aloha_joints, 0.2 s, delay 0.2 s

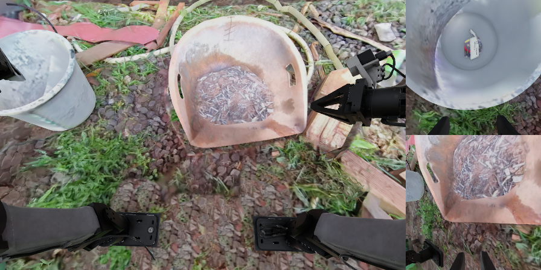R joints -31 90 71 -75 -46 -25, 284 -255 208, 33 65 -69, 0 -73 -69, 17. L joints 34 91 96 -74 1 -1, 292 425 274, 29 19 -94, 56 -83 1, 49. Camera 55 4 598, 36 2 -93, 3 -100 -1
[0.588, 1.584, 1.678, -1.295, 0.018, -0.014, 0.54, -0.545, 1.563, 1.240, -1.317, -0.797, -0.437, 0.19]

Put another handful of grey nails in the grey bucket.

done
